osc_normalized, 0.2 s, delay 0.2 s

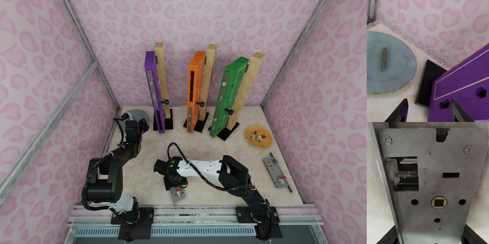R 145 101 16, -1 4 -100, 29 -95 -4, 68. L 461 308 170, 94 3 -34, 23 -81 54, 48. Camera -111 59 883, 63 0 -78, -1 -100 0

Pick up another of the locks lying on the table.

[0.051, -0.054, 0.089, 0.099, 0.062, 0.077, 0.42, -0.234, -0.218, 0.016, -0.113, 0.079, -0.081, -0.05]
